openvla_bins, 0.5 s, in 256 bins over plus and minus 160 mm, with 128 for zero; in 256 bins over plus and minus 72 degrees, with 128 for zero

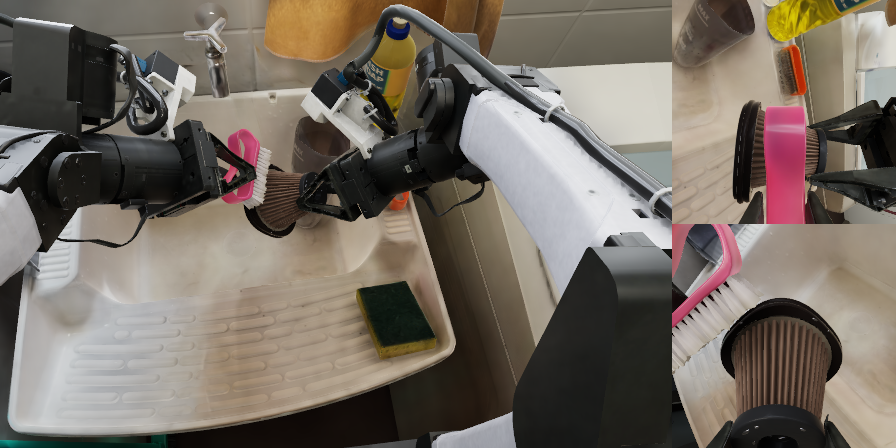R -21 -35 545, -79 22 57, 44 -44 78, 46. L -104 -50 498, 59 -5 81, 77 -26 -58, 22. Camera 870, 10 -47 -88

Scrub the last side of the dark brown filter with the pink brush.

118 131 124 203 104 72 3 122 124 132 110 128 134 0
